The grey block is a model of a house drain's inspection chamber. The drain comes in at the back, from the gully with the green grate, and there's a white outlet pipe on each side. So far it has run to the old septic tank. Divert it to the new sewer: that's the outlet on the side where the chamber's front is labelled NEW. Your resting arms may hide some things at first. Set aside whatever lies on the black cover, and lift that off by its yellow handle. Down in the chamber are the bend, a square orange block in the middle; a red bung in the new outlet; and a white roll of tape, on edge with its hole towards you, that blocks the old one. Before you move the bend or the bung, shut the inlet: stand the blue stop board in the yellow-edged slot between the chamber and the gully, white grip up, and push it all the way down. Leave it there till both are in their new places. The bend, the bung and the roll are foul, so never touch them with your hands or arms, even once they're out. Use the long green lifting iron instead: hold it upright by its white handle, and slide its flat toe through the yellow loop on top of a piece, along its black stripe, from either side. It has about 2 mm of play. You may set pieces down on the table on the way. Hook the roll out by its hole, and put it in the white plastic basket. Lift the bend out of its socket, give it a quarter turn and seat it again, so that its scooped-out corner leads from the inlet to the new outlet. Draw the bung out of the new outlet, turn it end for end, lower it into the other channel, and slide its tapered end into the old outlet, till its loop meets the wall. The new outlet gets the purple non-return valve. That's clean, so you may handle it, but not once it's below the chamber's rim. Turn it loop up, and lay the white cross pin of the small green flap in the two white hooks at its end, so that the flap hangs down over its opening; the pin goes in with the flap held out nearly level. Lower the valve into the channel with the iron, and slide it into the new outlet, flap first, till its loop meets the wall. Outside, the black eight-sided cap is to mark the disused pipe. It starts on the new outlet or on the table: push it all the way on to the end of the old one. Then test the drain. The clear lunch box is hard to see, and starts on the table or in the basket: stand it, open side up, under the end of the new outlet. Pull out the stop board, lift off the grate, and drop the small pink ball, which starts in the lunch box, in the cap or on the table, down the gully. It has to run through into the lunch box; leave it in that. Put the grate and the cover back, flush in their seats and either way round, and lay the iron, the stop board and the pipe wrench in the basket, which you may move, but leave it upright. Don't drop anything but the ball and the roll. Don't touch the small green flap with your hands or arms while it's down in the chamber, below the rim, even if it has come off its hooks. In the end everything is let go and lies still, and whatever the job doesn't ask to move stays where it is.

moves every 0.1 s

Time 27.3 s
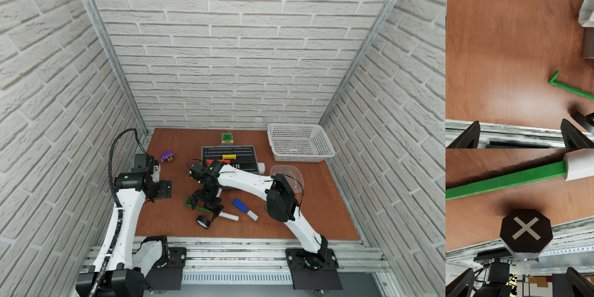C550 R483696320472587460586504449096 L439673335498594534600499509084

R503502496498500497500
R504501495498500497500
R503500496
R502499498
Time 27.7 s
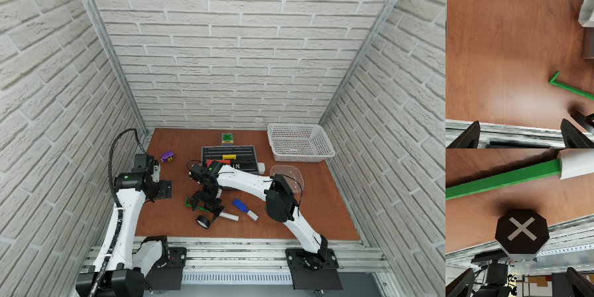C550 R484697319474587458586501449096 L439673335498594534600499509084

hold
hold
hold
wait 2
R501500497501503501500
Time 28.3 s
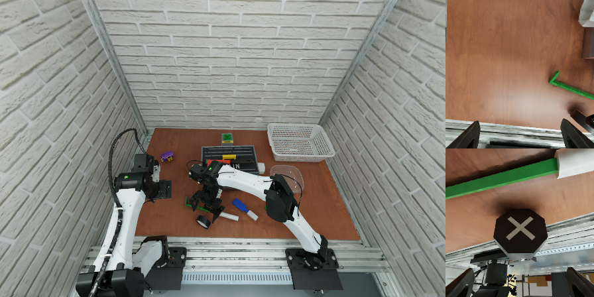C550 R484697319475587458586501449096 L439673335498594534600499509084

R503500494501505502500
R502510491502508502500
R496511491503510504500
R489507495505509507500
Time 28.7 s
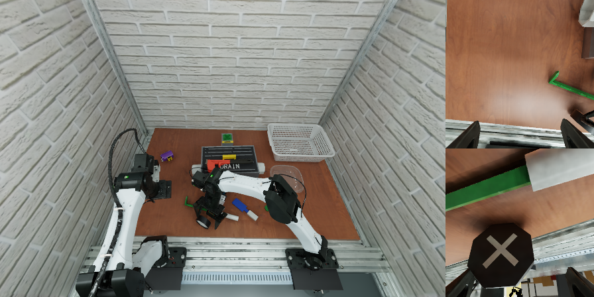C550 R486704315476587458582495444096 L439673335498594534600499509084

R486506499506508508500
R489516501504506504500
R491523502503504502500
R490517505504502503500
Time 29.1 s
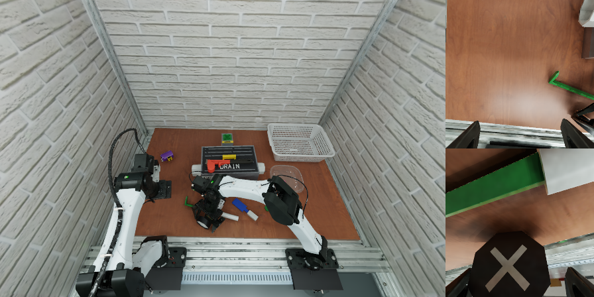C550 R484709314471587460580498439096 L439673335498594534600499509084

R492517504504501502500
R497514503503501501500
R499510502503500500500
R501507502
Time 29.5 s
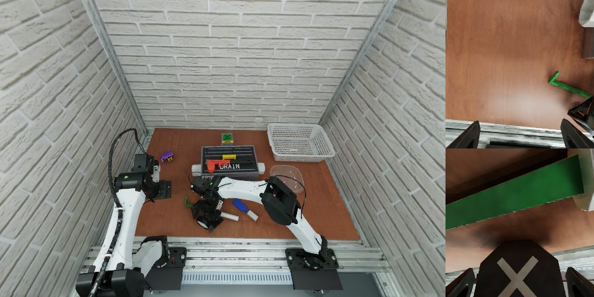C550 R482711314470587461579500439096 L439673334498594534600499509084

R501506502
R501506502
R501506502
R501506501
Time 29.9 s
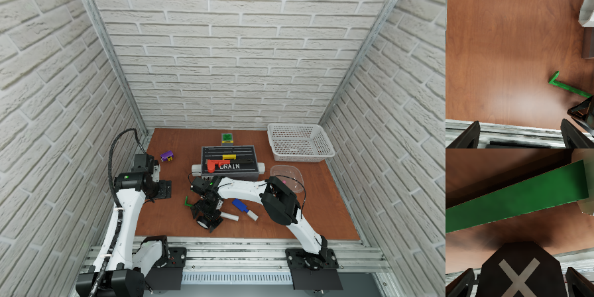C550 R482712315470587462579501439096 L439673334498594534600499509084

R502505500
R502503500
hold
hold
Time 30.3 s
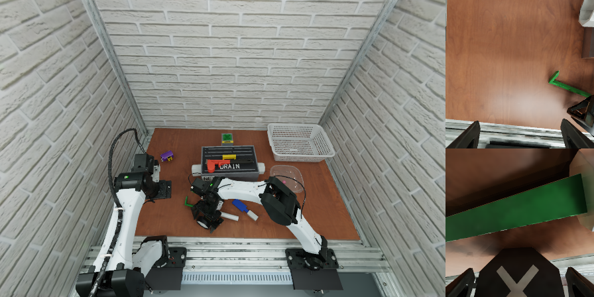C550 R482713315470588463579501439096 L439673334498594534600499509084

hold
hold
R500500500500500500460
R500500500500500500460
R500500500500500500476
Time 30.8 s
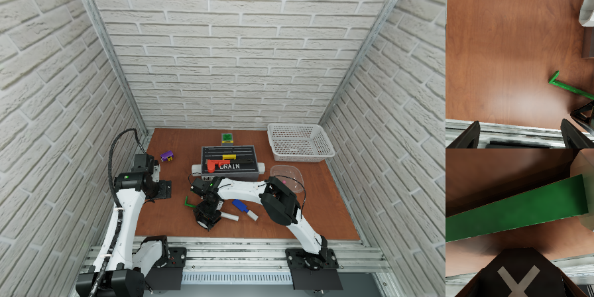C550 R482713315470588463579501439069 L439673334498594534600499509084

R500500500500500500486
R500499500500500501486
R500499500500500500486
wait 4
R499478504501501503490
R499457508502501505490
R501437511502501506490
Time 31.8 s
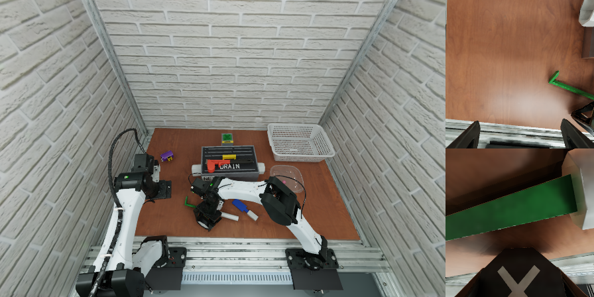C550 R483712315471588462579500439069 L439673334498594534600499509084

R502417513503501508490
R501400518505502512490 L510506491498505500500
R503395519506502514490 L519511481496509500500
R510399522506503515490 L528510482499514501500
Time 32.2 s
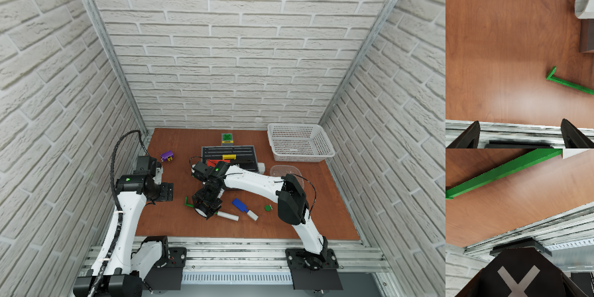C550 R481687321461586468577511437069 L442674332500594534600499502084

R515404524506504515490 L531506488503516502500
R524411529506506514490 L532502498506517502500
R528412533506507515490 L532501504508516501500
R534417537508508515490 L532500510508514500500
